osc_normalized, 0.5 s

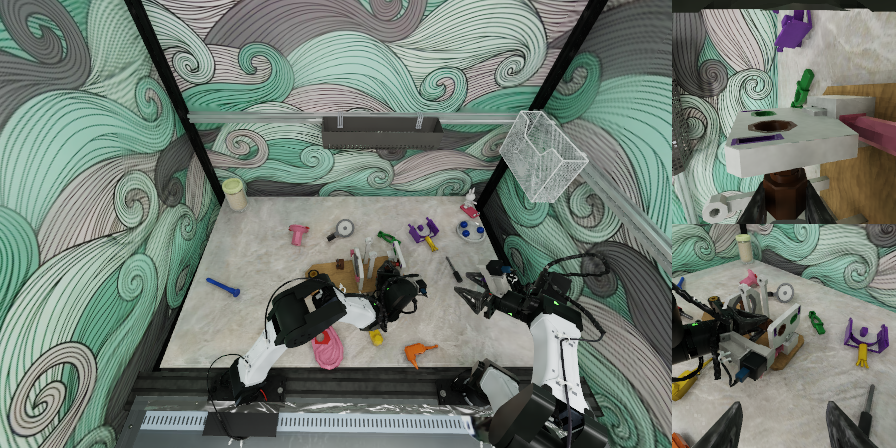R 230 -277 194, 66 66 -36, 71 -71 0, 59. L 343 -95 91, 96 -12 -25, -26 -3 -97, 28. Camera -132 66 861, 65 1 -76, 1 -100 0

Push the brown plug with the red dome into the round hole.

[0.000, 0.000, 0.000, 0.000, 0.000, 0.000, -0.26, 0.005, -0.037, 0.001, 0.000, 0.000, 0.000, 1.00]
